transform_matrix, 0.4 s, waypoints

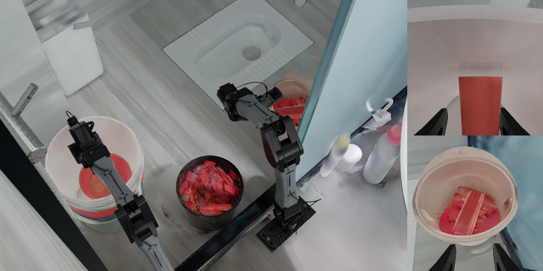R 298 -432 334, -22 -81 -55, -96 27 0, 43. L 641 136 302, 65 -8 -76, -13 -99 0, 57. Camera -224 349 1874, 35 -31 -89, -66 -75 0
right matrix: -0.149 -0.963 -0.223 0.298 -0.527 0.269 -0.806 -0.432 0.837 -0.003 -0.548 0.334; gripper: 0.043
left matrix: 0.748 -0.133 0.650 0.641 -0.103 -0.991 -0.084 0.136 0.655 -0.004 -0.755 0.302; gripper: 0.057

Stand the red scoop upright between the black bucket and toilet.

right matrix: -0.148 -0.963 -0.224 0.298 -0.527 0.269 -0.806 -0.432 0.837 -0.001 -0.548 0.333; gripper: 0.042
left matrix: 0.750 -0.139 0.647 0.640 -0.109 -0.990 -0.086 0.132 0.652 -0.005 -0.758 0.299; gripper: 0.056
